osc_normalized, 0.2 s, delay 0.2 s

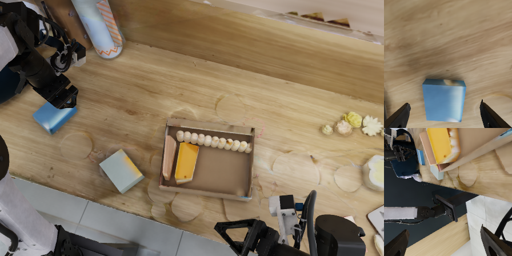R 142 -68 135, 14 86 -49, -19 -47 -86, 90. L 350 417 66, 6 2 -100, -36 -93 -4, 84. Camera 110 -4 704, 36 11 -93, 29 -96 0

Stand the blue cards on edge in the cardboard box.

[0.000, 0.000, 0.000, 0.000, 0.000, 0.000, -0.96, -0.015, -0.001, -0.032, -0.006, 0.016, -0.007, -0.84]
